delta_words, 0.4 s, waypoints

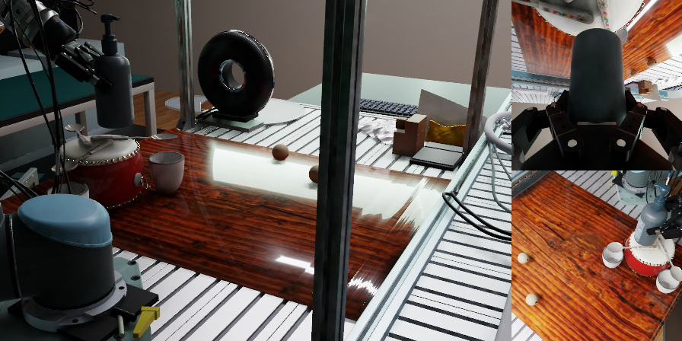R -279 269 1151, 78 62 -7, 9 1 100, 72. Camera 507, 0 37 93, 100 0 0

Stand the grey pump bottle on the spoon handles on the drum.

R left 40 down 11 near 14 ccw 6 close 41
